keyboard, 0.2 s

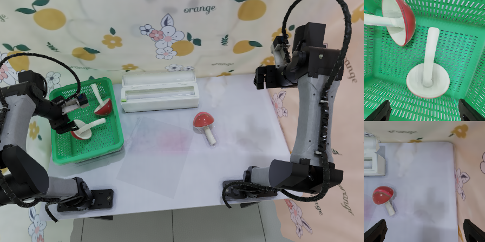R 282 557 431, -5 87 48, 100 1 8, 93. L -416 719 378, 15 96 22, 49 12 -86, 83. Camera 868, 0 89 46, 100 0 0

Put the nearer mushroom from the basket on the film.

L> d1 f5 e2 x1
